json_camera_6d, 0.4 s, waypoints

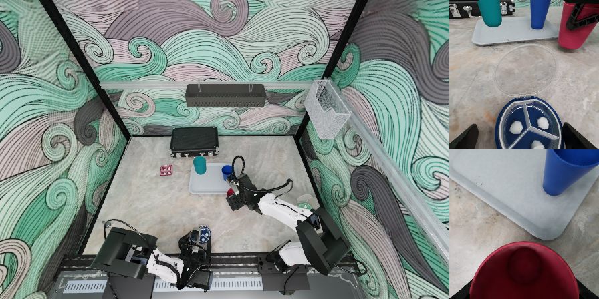R 50 230 887, -32 20 93, 81 -44 38, 74. L -111 387 814, 20 -43 88, 98 16 -14, 91. Camera 898, 1 -64 -77
{"right": {"position": [0.050, 0.230, 0.887], "rotation": [-0.482, -0.876, 0.019, 0.814, -0.440, 0.379], "gripper": 0.074}, "left": {"position": [-0.111, 0.387, 0.814], "rotation": [0.085, -0.890, -0.448, 0.977, 0.162, -0.138], "gripper": 0.091}}

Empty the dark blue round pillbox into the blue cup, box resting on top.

{"right": {"position": [0.007, 0.178, 0.863], "rotation": [-0.441, -0.898, 0.009, 0.841, -0.409, 0.353], "gripper": 0.064}, "left": {"position": [-0.110, 0.396, 0.828], "rotation": [0.114, -0.901, -0.419, 0.974, 0.185, -0.132], "gripper": 0.092}}
